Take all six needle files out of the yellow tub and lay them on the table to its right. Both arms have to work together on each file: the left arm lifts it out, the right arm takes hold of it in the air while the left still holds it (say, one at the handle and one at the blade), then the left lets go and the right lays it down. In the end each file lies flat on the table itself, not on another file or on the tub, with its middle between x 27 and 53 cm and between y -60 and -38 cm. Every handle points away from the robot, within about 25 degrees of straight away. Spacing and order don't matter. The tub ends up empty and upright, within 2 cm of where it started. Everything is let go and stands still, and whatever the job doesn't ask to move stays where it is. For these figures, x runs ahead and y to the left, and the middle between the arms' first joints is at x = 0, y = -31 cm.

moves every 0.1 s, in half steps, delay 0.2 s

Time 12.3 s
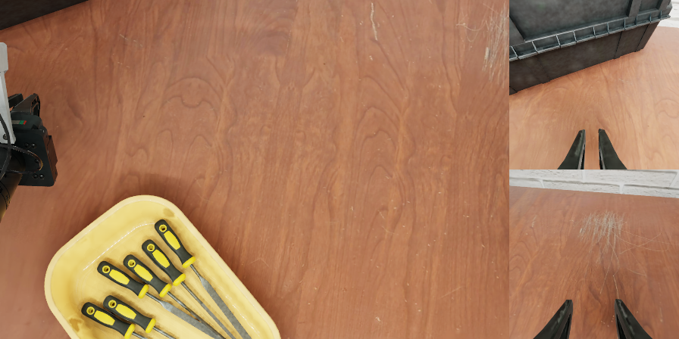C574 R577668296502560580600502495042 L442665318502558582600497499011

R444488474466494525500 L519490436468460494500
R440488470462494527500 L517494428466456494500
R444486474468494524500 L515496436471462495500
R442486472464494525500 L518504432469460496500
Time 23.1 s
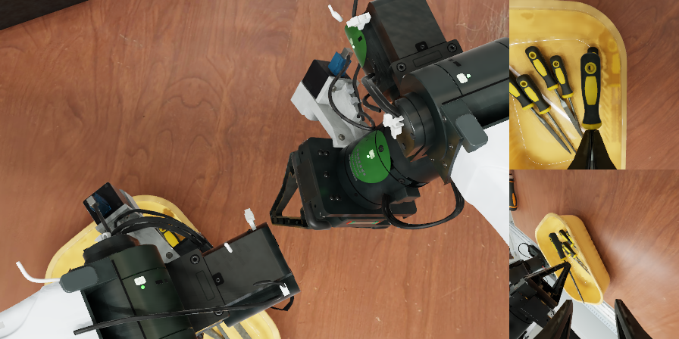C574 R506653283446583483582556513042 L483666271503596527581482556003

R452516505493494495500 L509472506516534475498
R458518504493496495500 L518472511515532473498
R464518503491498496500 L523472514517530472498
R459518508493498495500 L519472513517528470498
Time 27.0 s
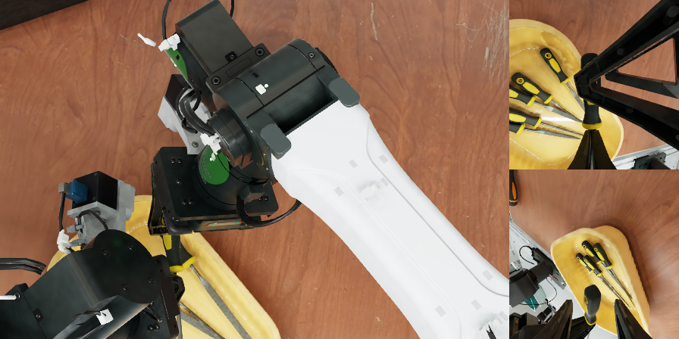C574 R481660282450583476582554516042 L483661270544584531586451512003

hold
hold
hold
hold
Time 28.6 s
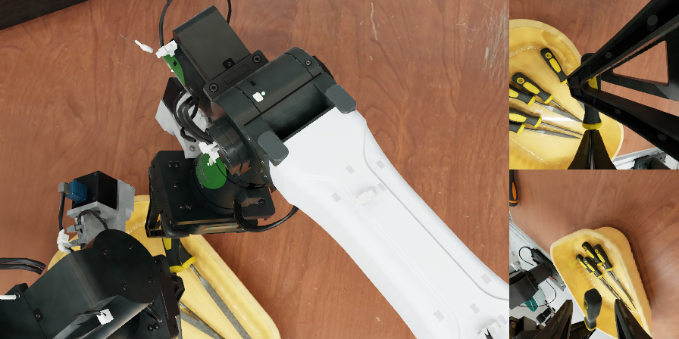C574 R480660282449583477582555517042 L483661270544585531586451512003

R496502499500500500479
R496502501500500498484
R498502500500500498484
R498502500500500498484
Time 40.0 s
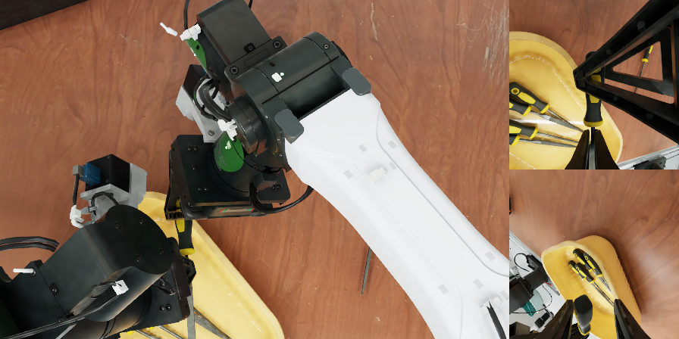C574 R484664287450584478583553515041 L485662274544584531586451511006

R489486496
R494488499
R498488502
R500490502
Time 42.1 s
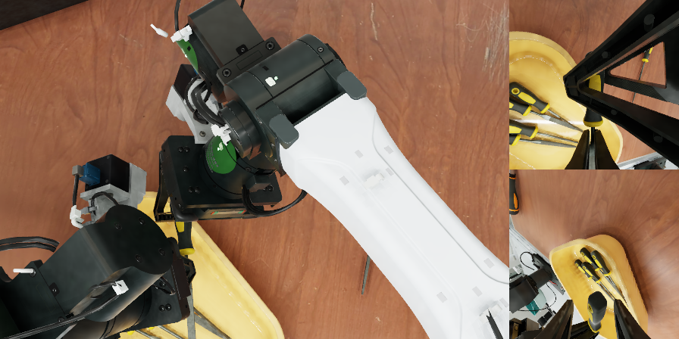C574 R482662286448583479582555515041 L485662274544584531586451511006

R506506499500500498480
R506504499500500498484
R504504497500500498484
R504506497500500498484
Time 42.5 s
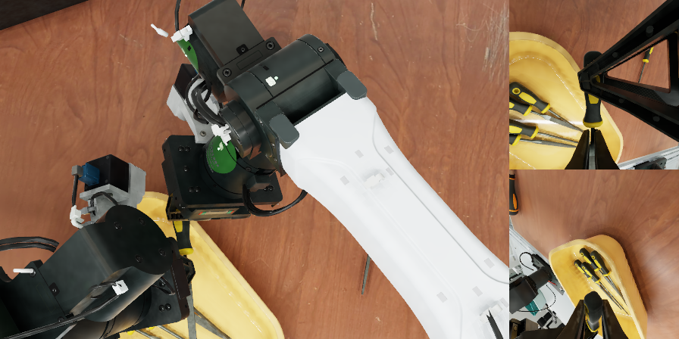C574 R482662286448583479582555515016 L485662274544584531586451511006

R506504499
R506504499
R504506497 L500500500498500500514
R504506497 L500500500498500500513
R504504497 L500500500498500500510
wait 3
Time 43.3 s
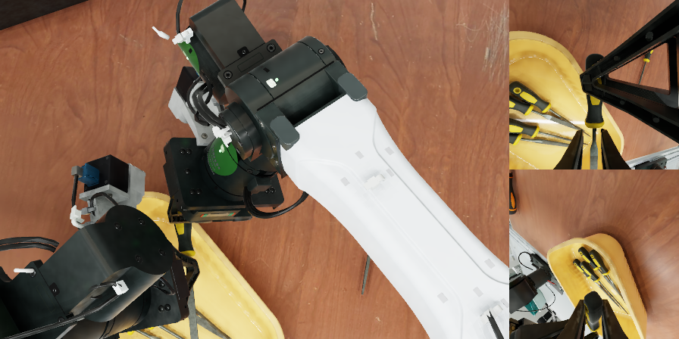C574 R482662286449583479583554515016 L484662274543585531587452512017

L497490496
L495480493
R513500506500502500490 L490472492
R524500510500504498490 L490462490
R550500517499510496490 L490468490500496502500
R572500527501514492490 L494476491499492504500
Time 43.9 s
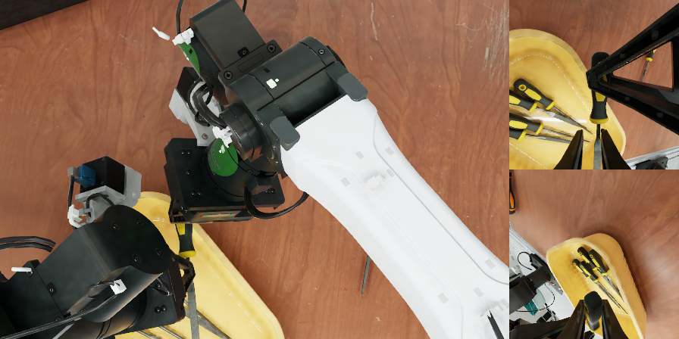C574 R483662286449583478583554515016 L483661273542586530587453512017

R574498527501514492490 L497484494497490507500
R574498529502512491490 L497490492496484511500
R575502523501512492490 L495496493493480518500
R583506521498512490490 L494496491491474520500
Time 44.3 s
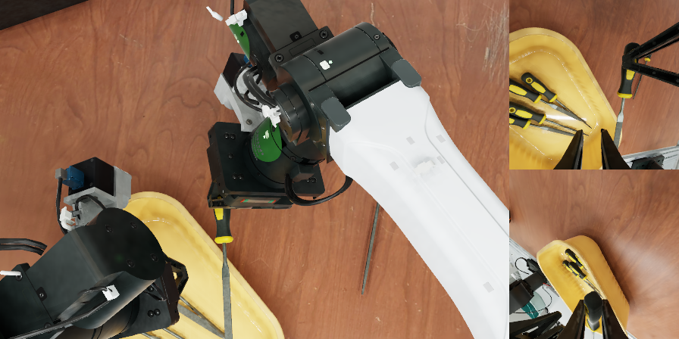C574 R495662291450585484585551508016 L482658272539587529588455517017

R562504515499508492490 L491496494495478515500
R562508519499508492490 L486498492495478517500
R566514516499508492490 L484498489493476520500
R579518518498510490490 L487498486492472522500
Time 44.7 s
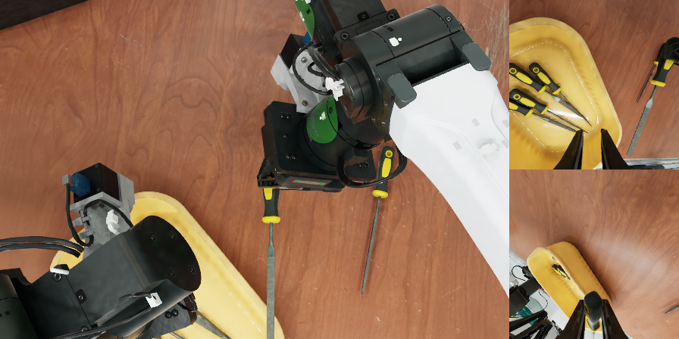C574 R506662295452587488588548503016 L482658270530591528589463527017

R564514515499508492490 L488498490495478517500
R564518519499508492490 L484498489495476517500
R564524517499508492490 L479500487494476521500
R574532517499510492490 L485498486492474524500
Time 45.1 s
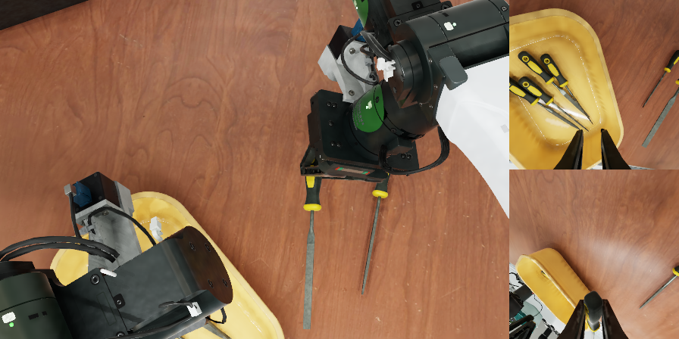C574 R517664299455589490589545497016 L482658269520594527588471538017

R562528515499508494490 L486498488493478520500
R565530523501510494490 L479498487493478520500
R564532527503508493490 L477498484494478521500
R570542528501510492490 L481498483492476524500
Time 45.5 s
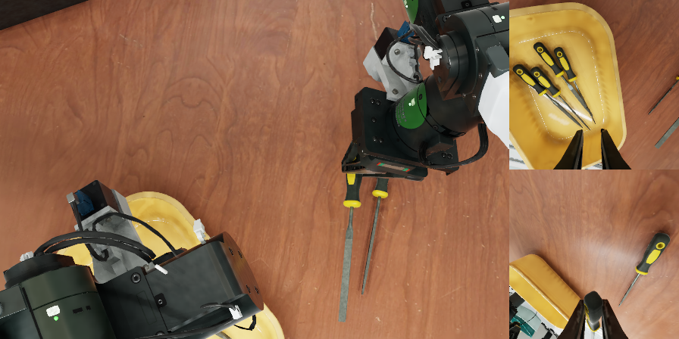C574 R528668301458590491591542491016 L482658267510597524585479548017

R557540522501508494490 L481498485494480521500
R557552522499506494490 L477504484492476524500
R557566520497506494490 L476506480491474528500
R552568519495504495490 L478508480489474528500
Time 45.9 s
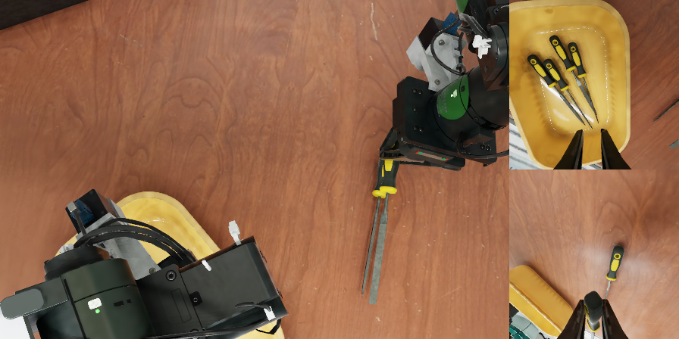C574 R538671304460592495591539487016 L482658265500598520581488558017

R539584513493504495490 L476536478487470531500
R521592506491502498490 L471560477484466533500
R506578501491500498490 L476574478485470531500
R500560502494498499490 L478572482488478525500
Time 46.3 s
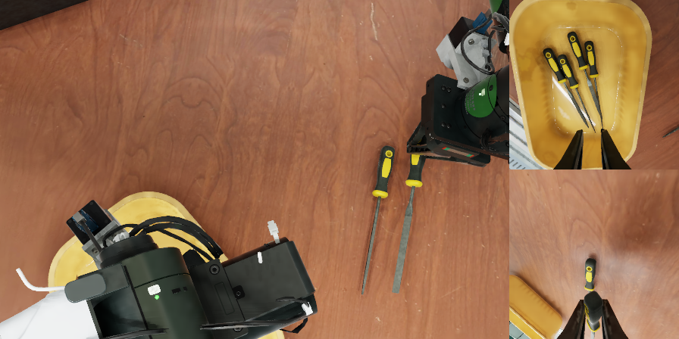C574 R545677307462592498591538485016 L481663264486598513572501569017

R498544502 L481560485491484516500
R500538500 L484550489494488511500
R499538496494500499490 L488536490496490509500
R499538494492500499490 L488532490498494509500
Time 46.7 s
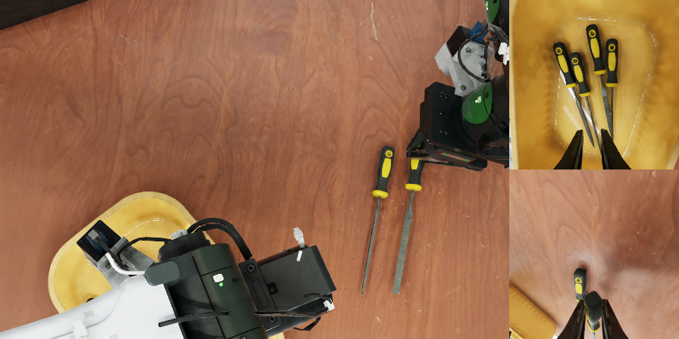C574 R545680307462592498592538486016 L480673262477597507565510575017

R499536494492500499490 L488528492497496507500
R499532496492500499490 L486530490497498507500
R499528496492500499490 L486528490497498507500
R500520498 L486528490496498509500
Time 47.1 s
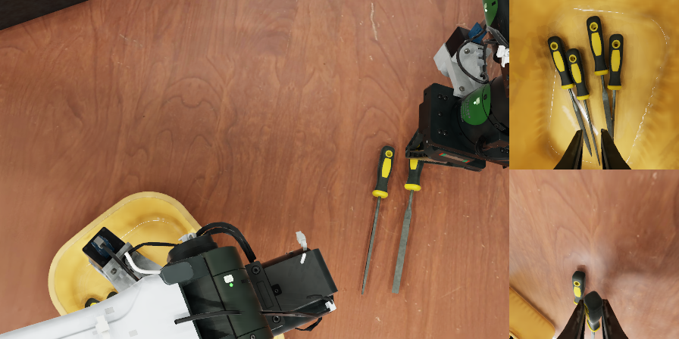C574 R545682307462592497592537486016 L480677262476597506564510576017

R500506500 L486526492496498509500
R498496502 L484526491496500509500
R499494504 L482520491498500509500
R499494504 L482514491497500507500
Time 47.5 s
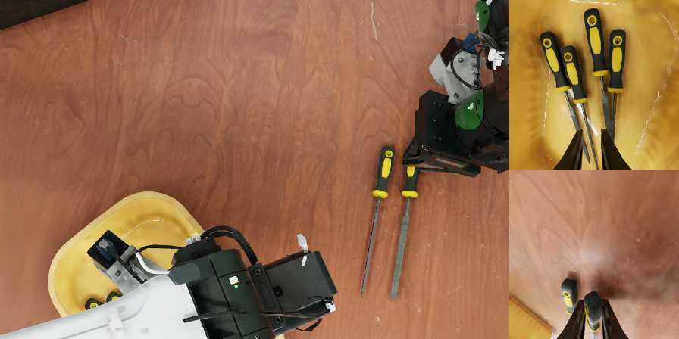C574 R545685306462592494592537485016 L480680262476597506563511577017

R498494502 L484510491497500507500
L482508491498500509500
L482506491496500509500
L482506491496500509500
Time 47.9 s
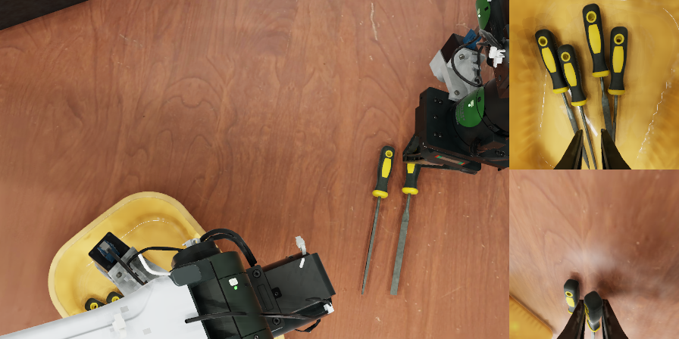C574 R545685307462592495592537485016 L480681262477597506564510577017

L482506491496500509500
L484504491498500509500
L487500494497500507500
L491498496
L494498499
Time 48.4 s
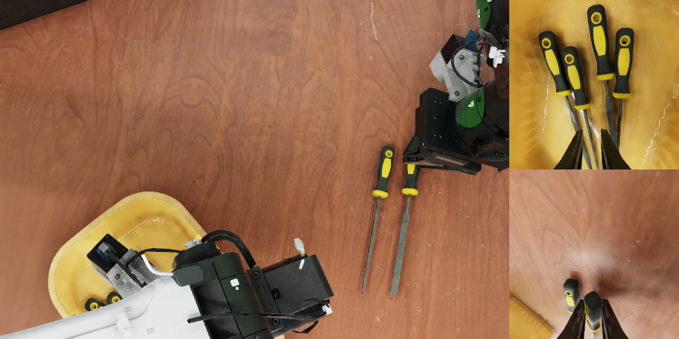C574 R545685307462592495592537485016 L479682262474596505563513577017

hold
hold
hold
hold
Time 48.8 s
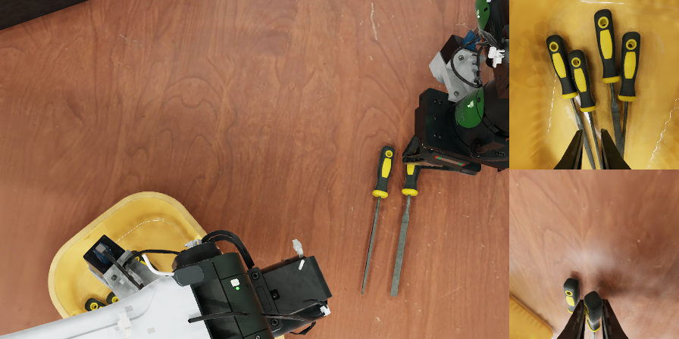C574 R545685307462592494592537485016 L478682261473596504563514576017

hold
L503500504
L503500508502498498500
L505500507
L505500507
L505500507
L505498507
L507498507
L507498505
L507498505
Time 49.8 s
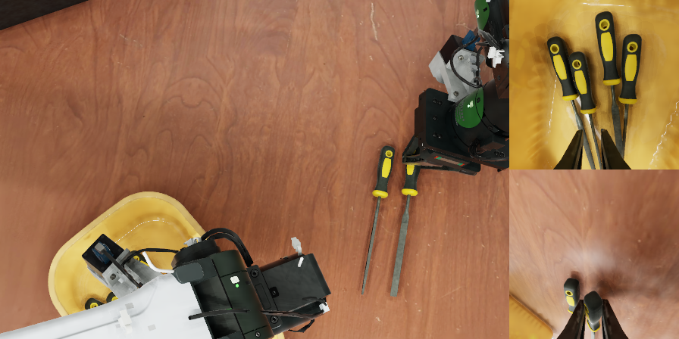C574 R545685307462592494592537485016 L477682262472596504562515577017

L507498505
L505500503
L505500503
hold
hold
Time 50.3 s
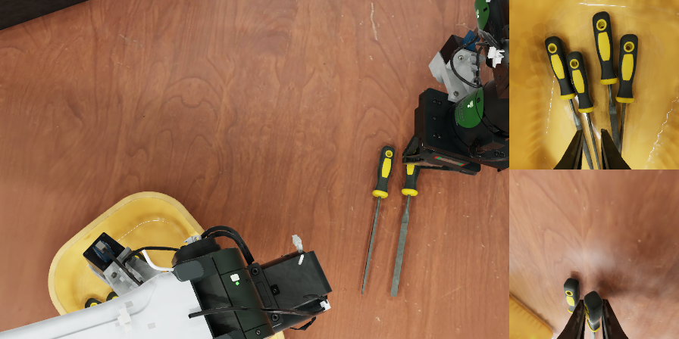C574 R545685307462592494592537485016 L478682262473596504562514577017

R502506498 L500506502498500502500
R502514498498500500490 L498514502497500505500
R501522494494500499490 L494522499496500509500
R501530492492500499490 L489526496494500511500
R501532492492500499490 L489526494494502511500
R501532492492500499490 L489526494494502511500
R503524493494500499514 L491522494496502509500
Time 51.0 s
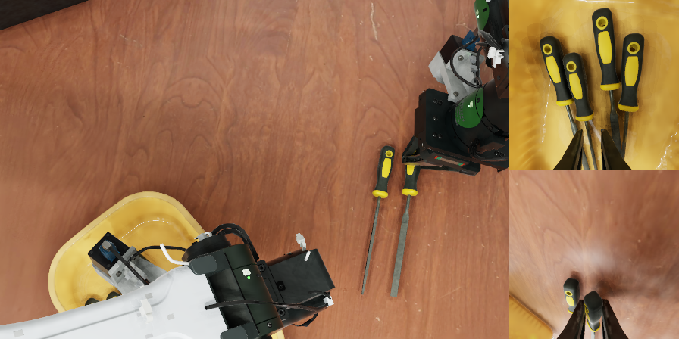C574 R545685307462592494592537485016 L477686262468595502561519577017

R505516493494500499500 L491522494496502509500
R509508494 L491522494496502509500
R513500494494500499491 L491522494497502507500
R518484497496500501491 L491522494497502507500
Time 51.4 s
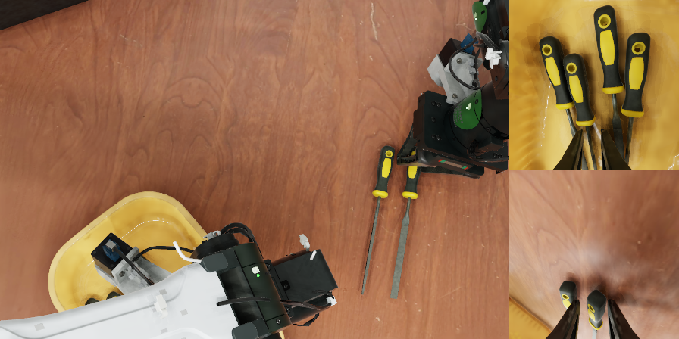C574 R545686306462592493592536484029 L477687262465594501560521577017

R520472500496500501494 L491522494497502505500
R520458500 L489524494497500507494
R520446500498498500500 L491524494497500505494
R515460493496494503500 L489522494497500507493
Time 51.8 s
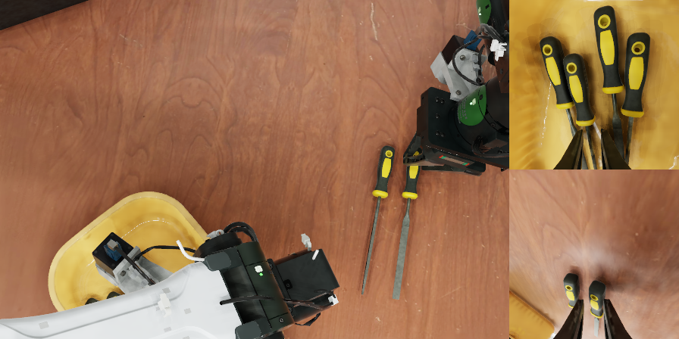C574 R546682307462592492592536484020 L477687262465594501560521577015

R510474490496492503500 L488522490495500507500
R510488488497490505522 L486522490495500507490
R509496492497488507522 L486520488495500507492
R508498497498486509512 L490516490494500503500
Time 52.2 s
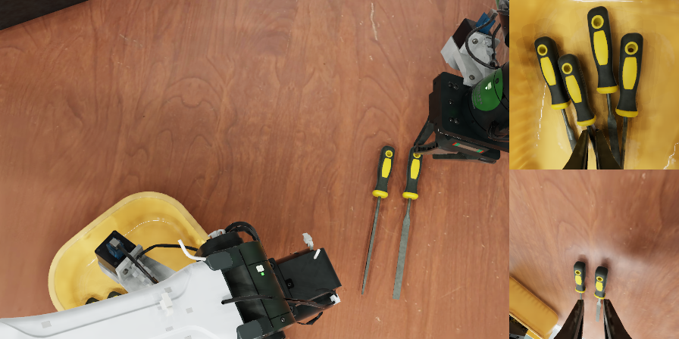C574 R547677307462592491592536486029 L477687263465594502560521577004

R506500499498484511500 L492510489496502501500
R501506496496484511500 L499486494501502492500
R500508490494482511500 L508462497505502483498
R489500486494482513500 L510434498505502481498
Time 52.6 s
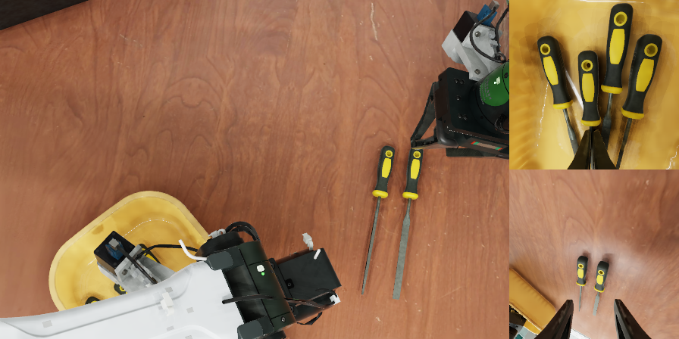C574 R548674307461592490592538493041 L477687263465594502560521577003

R481490483494482513500 L510410500505502481498
R465482478494484513500 L504400497502502489498
R453476474494484513500 L495398493
R433474466494482513500 L484410489500508500498
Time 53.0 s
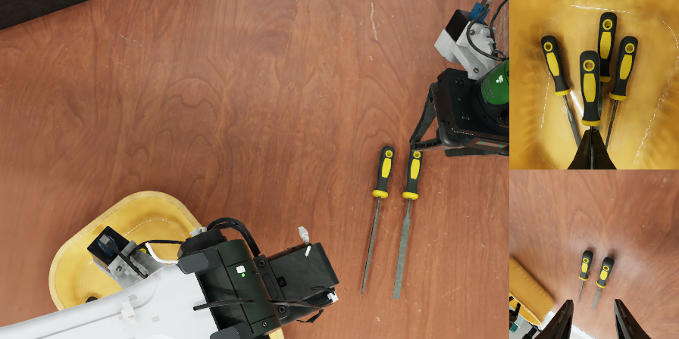C574 R547671306459590487591542500041 L481677264476597506562510578003

R420466462496482513500 L477420486502512498498
R438466471498488511500 L475440484500512500498
R438460471500490510500 L480456489505516495498
R435454469500494510500 L486472492508522490498
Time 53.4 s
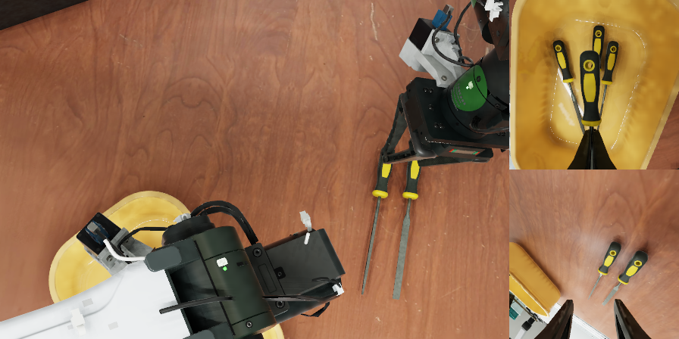C574 R536670302458588480589544507041 L481666264479597508563507577003

R435454469502494510500 L489480494512524488498
R424452463500492512500 L491486496515528483498
R421456459498492511500 L500490500517530481498
R430462464496496511500 L502494502517530481498
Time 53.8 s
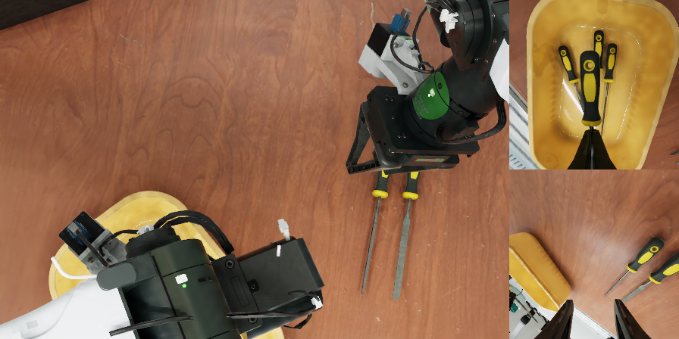C574 R526664298457588479588546514041 L479663263485598512569502572003

R426464463496496511500 L507492505518530478498
R424462465498496511500 L509494506520532476498
R429460468500496510500 L509492506520530476498
R423460469502494512500 L511490506522530474498
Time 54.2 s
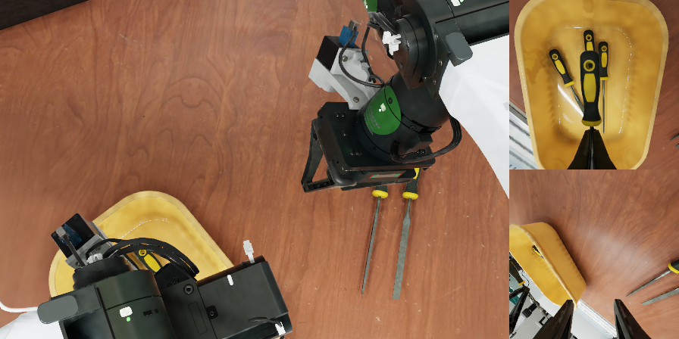C574 R515662292456586475586549517041 L478663263495598519577492563003

R421460470502494512500 L513490506522530474498
R428462474502496512500 L513492506520528476498
R424466475502496512500 L516490507522530476498
R420470474502496512500 L516490507522532474498
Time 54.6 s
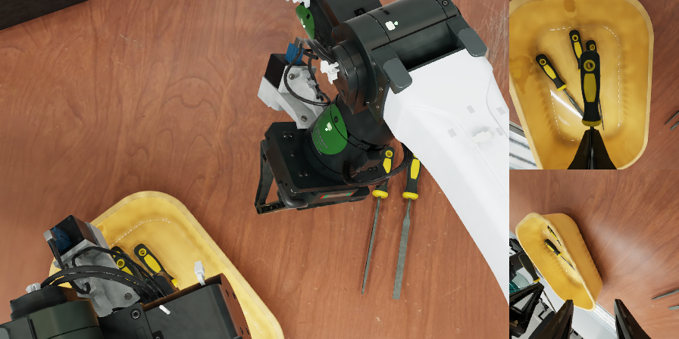C574 R503659286456585472584550521041 L478663262509596525583479552003

R427476479502498512500 L514490508522530476498
R420482476502498510500 L516488507522530474498
R421490478500500510500 L520488509523532471498
R434492486501502508500 L520488507520528474498
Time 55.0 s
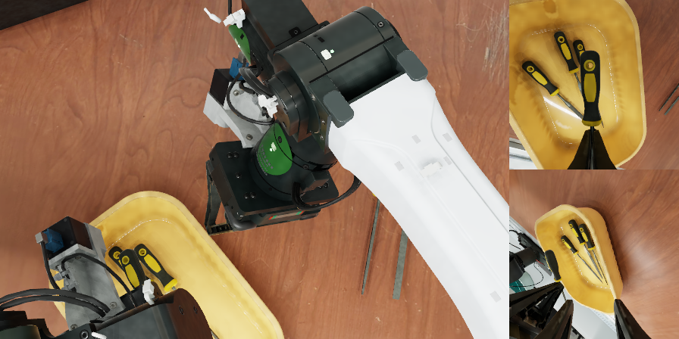C574 R492656281455585471582552525041 L477663262521593530586468539003

R441500488499502506500 L521486506518526474498
R448504493499504506500 L523484506516524475498
R455514498499504506500 L521488504513520479498
R461528497497502505500 L519486503511516484498
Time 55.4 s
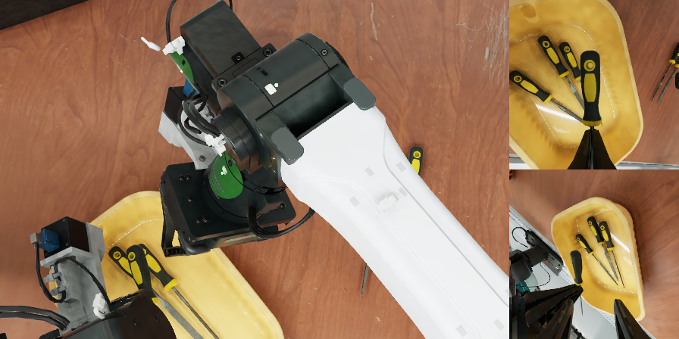C574 R484653277454584472581553526041 L477664262532589534587458527003

R467536500 L519486503508512486498
R475544498 L516488501506508489498
R477546498494502501500 L514490501506506491498
R479544498 L513490502506506491498
